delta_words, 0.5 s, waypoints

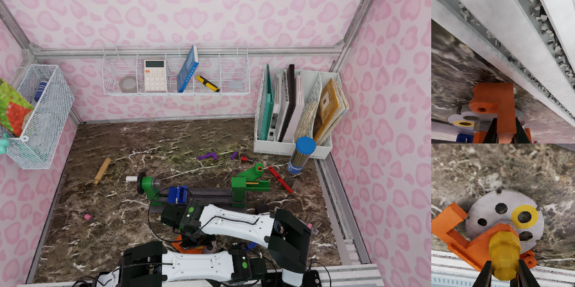R -57 893 219, -1 100 -1, 97 1 23, 28. L -14 940 152, -31 92 24, -62 0 -79, 14. Camera 979, 0 82 57, 100 0 0

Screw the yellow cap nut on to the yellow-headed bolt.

R right 3 down 1 away 1 cw 48 tipright 1 close 28 L right 1 tipaway 0 close 14
